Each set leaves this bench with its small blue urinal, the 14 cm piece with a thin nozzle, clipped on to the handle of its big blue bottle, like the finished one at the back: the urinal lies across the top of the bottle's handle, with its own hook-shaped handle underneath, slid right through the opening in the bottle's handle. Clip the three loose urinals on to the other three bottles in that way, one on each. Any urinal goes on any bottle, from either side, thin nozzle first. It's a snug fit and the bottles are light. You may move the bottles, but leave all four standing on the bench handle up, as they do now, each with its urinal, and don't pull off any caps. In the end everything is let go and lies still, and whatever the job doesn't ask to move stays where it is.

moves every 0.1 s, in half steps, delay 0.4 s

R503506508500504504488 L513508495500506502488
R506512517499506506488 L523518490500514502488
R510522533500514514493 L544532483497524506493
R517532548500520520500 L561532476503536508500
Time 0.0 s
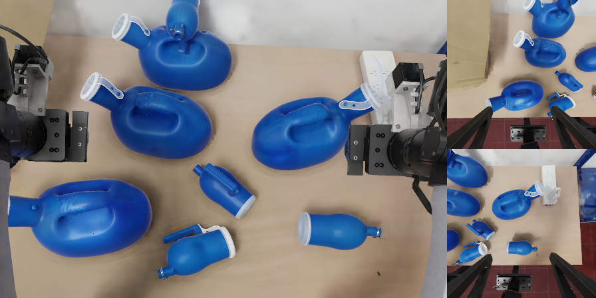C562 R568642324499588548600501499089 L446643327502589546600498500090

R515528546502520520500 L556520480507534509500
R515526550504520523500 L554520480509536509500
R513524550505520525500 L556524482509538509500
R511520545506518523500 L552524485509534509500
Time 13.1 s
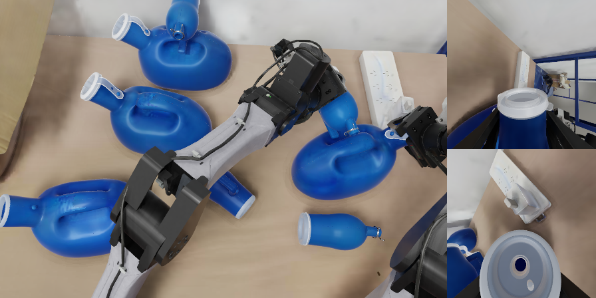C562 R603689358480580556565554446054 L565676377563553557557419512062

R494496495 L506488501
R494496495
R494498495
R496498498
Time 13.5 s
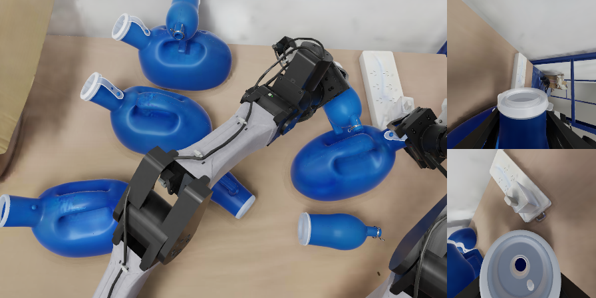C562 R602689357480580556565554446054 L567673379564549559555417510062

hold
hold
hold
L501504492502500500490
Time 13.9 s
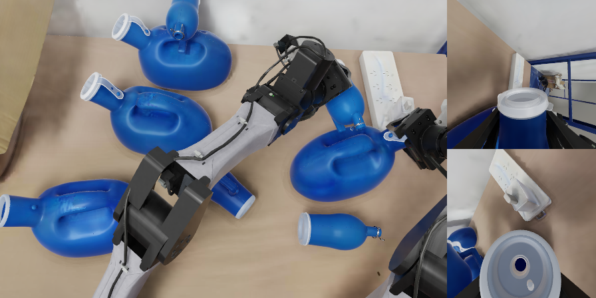C562 R602689357479581555565554446054 L568673379564548559554416509062

L501506486
L505508470504502502490
L505512454
L506504444
L504484442
L507486434
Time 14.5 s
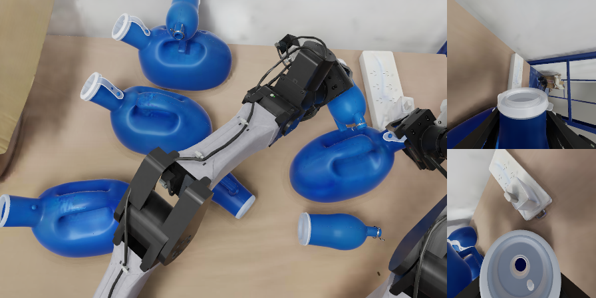C562 R601689356479581555565554446054 L569673378565548560554416508062

L505486434
R502498502 L500486442
R502498502 L498486443
R504498504 L497488451
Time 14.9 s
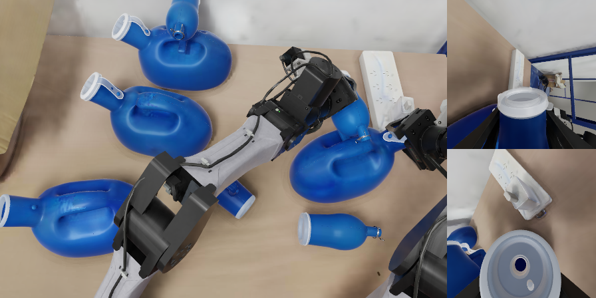C562 R601689356478581555565554446054 L572675371564547561554416507062

R504498504 L499490450496506502490
R504498504 L499494450496506502490
R504498502 L497498451496506502490
L497504453484506500490
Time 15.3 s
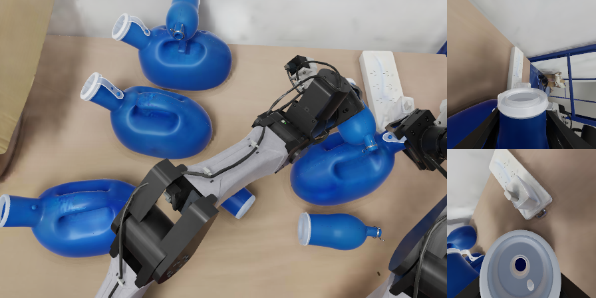C562 R601689356478581555565554447054 L572674368563546563554416507062

L497510453474506497490
L497514457468506497490
L495516457464508496490
L497516455462510498490
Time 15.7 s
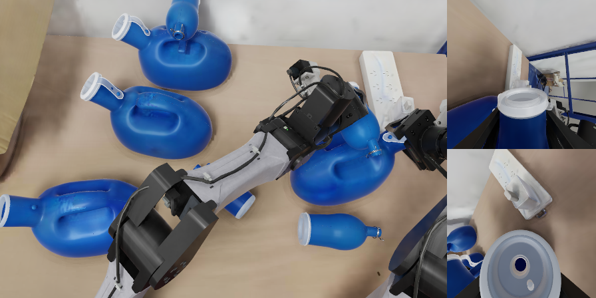C562 R601689356478581555565554447054 L573673365564545562552415508062

L494514461470510501490
L491512469478508502490
L489508475484508502490
L488506479487506505490
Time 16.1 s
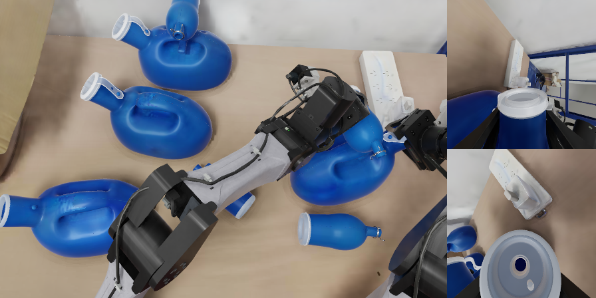C562 R601689356478581555565554447054 L574674362566549557549414517062

L488504481489506505490
L486504482491504505490
L488502485491504505490
L485500488494502503490
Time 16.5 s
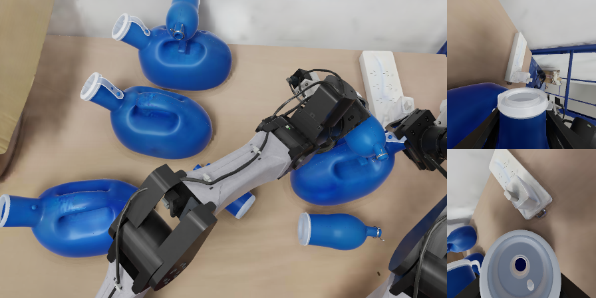C562 R601689356478581555565554446054 L575675361567551554548415520062

L487500491
L491500493
L494500497
hold
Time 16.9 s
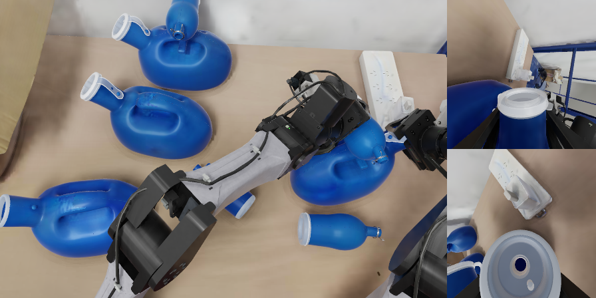C562 R601689356478581555565554446054 L575675359568553551549416522062

hold
hold
hold
L502498502
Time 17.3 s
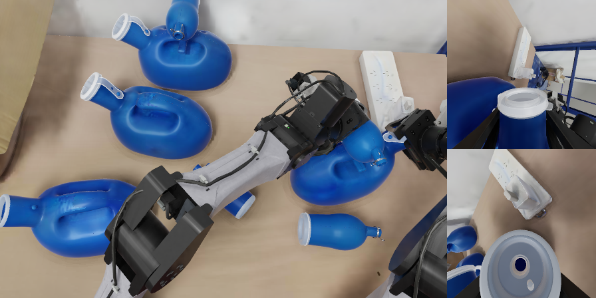C562 R601689356478581555565554446054 L574675358567555550551417523062

L502496502
L502496502
L502496502
L504496502
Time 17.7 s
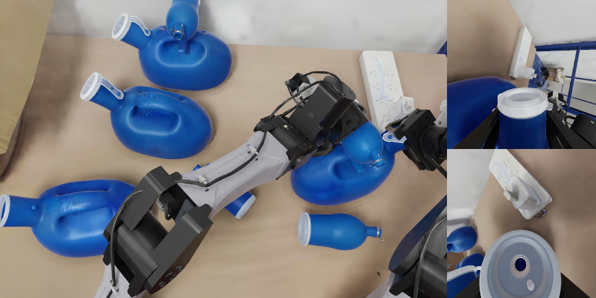C562 R601689356478581555565554446054 L573676358567555550551417523062

L502496502
L504496502
L502496502
L502496502
L502496502
R500498502500502500527 L502496502502500500519
R500498502500502500527 L502496502502500500519
R502498500500502500523 L502498502502500500517
R502498500 L502498502
L502498502
hold
R505484490 L489488493
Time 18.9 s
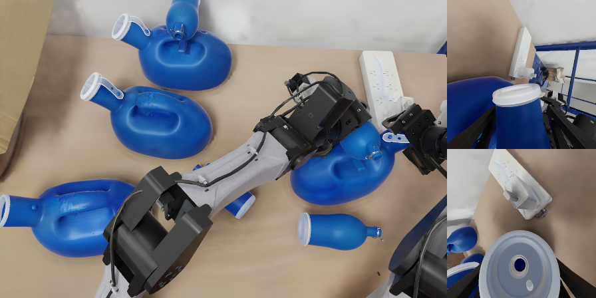C562 R601689356478581555564554445079 L573676358567555550550417523079

R510470479 L474480483
R510450467 L451468471500500502500
R509434455500502500500 L434456463
R508424449 L425450464500498500500
R493430453500504504500 L415468471498496504500
R482442460497508506500 L408490474495494510500
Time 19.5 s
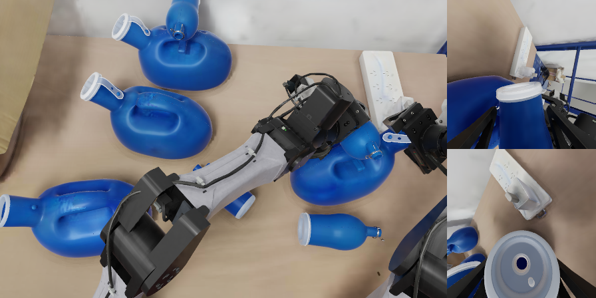C562 R602686356479581555564554445079 L571675355567555550551417524079

R472454465497510510500 L404512476493492513500
R469456471497514510500 L400522473490492517500
R467456472497516510500 L401522471490494517500
R467458474497518510500 L399520471490494515500
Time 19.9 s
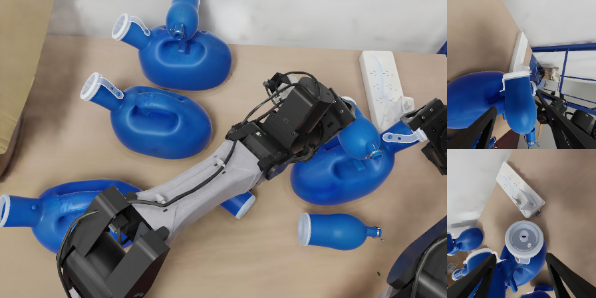C562 R604675350482580557563554444079 L559665351567552553548415523079

R461462472497518508500 L399520469490494515500
R455468471495518508500 L401522465490494515500
R451472469495518510500 L403524463490494517500
R448484464493518509500 L404526461488494517500
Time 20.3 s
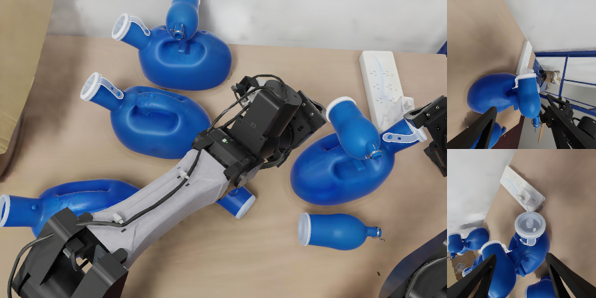C562 R601667347485579559557556440079 L545664348563555555550417526079

R448496462489518511500 L401528463488494517500
R448502460489518511500 L402528461488494517500
R450504460489518511500 L402530459488494515500
R450508458489518509500 L404530457486494515500
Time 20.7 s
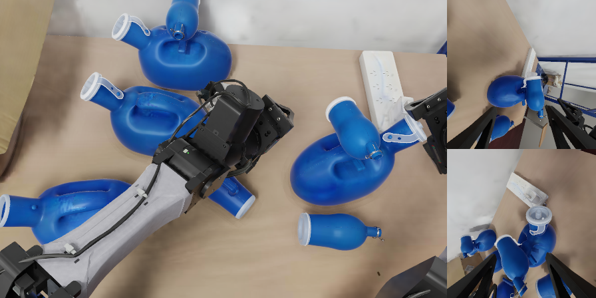C562 R594657344489577563551559437079 L528662343558557558551419529079

R450508458491518509500 L404532457486496515500
R454512459491518509500 L406532456486496517500
R458516459489518507500 L408534454484496516500
R460518461489518507500 L411536450484496514500
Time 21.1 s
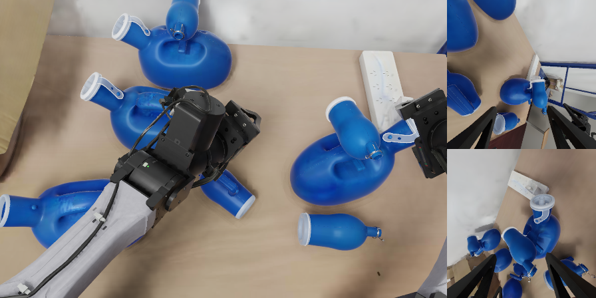C562 R588654340492577563545559433079 L515661340554558561551420532079

R462524462489516507500 L409536450484496514500
R464528460489518507500 L409538448484496514500
R468530460489518507500 L413538446482496514500
R468532460489518507500 L415540445482496514500
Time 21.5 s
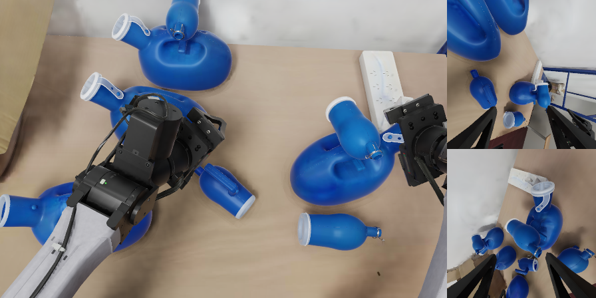C562 R580651336494577564539561431079 L501660336548560564552422534079

R472536463489518507500 L418542443483496512500
R472540461487518505500 L418542441483496512500
R476546461487518505500 L420542439481496510500
R478550459487520505500 L424542440481498510500
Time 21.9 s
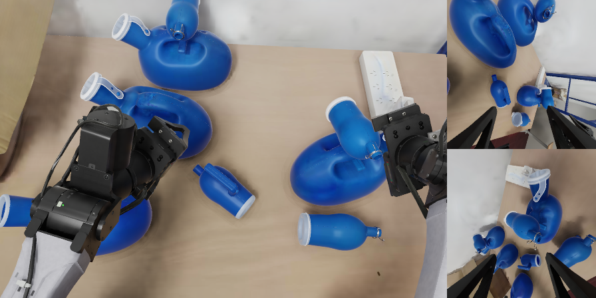C562 R573651331496577564532561428079 L484660331540562567552424538079

R480552460487520505500 L428544438481498510500
R482556460487520505500 L432546436481498508500
R484560460488522503500 L434544437483498506500
R486564458488522503500 L436542437483498504500
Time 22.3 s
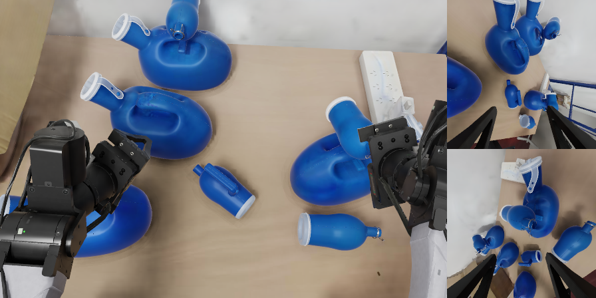C562 R568654325499579562526560424079 L468660325531564570552426543079

R486566458490524503500 L440546437483498504500
R488566459492524501500 L444546440486500502500
R488568461492526501500 L448548440486500500500
R490566463494526501500 L450548444488500499500
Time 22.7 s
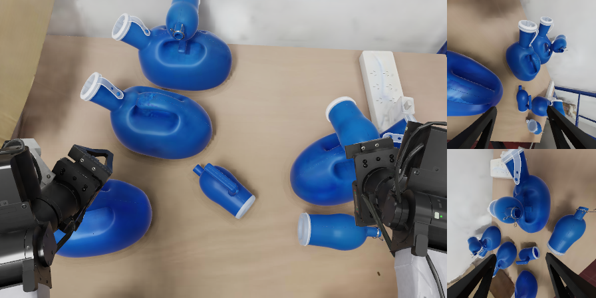C562 R564660320501581559519558421079 L455662320522566572552429548079

R492564465494526501500 L453550447488502497500
R494564463494526501500 L455552451490502495500
R494560465494526501500 L459550455491504493500
R495556467494526499500 L468546460493506491500
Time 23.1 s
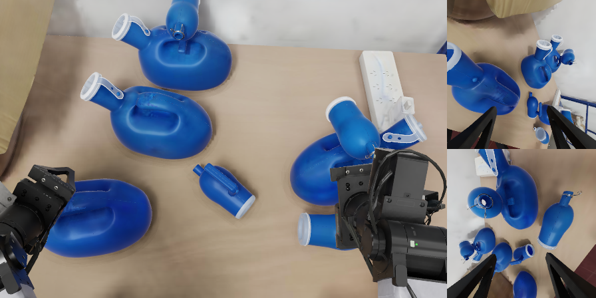C562 R560669312504583555510554417079 L439665311509567573551434555079

R499550472494524499500 L477536467495506489500
R503546474494522499500 L489530475497506490500
R507542477494518497500 L496526479499506488500
R508536481492514497500 L509522487500508486500
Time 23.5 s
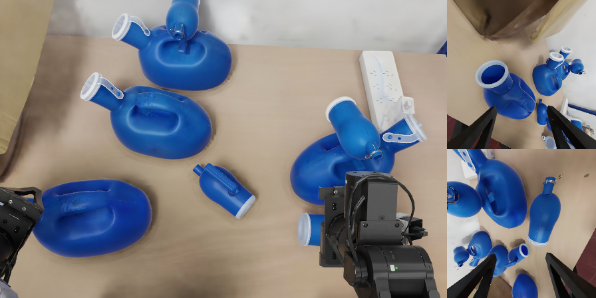C562 R557675307506584553502553415079 L428670306502569572550437559079

R508538483492512495500 L511524491498506484500
R510540485492510495500 L513524493498506482500
R508542483490508495500 L509526493498502482500
R509538487492508495500 L507526495498500482500
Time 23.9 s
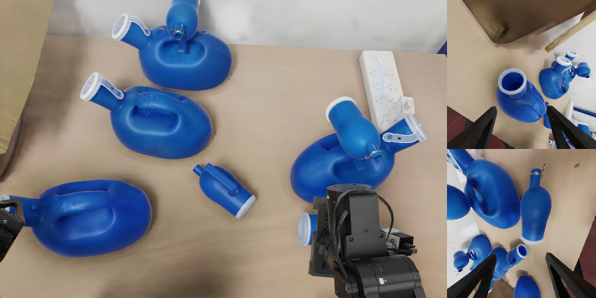C562 R555678305508584553496554416079 L422672302499569572552438559079

R507536489492506495500 L506524497500502482500
R505538488492506495500 L502524496500502484500
R507534491495506493500 L502522498502502484500
R507530493497504494500 L508518499501502486500
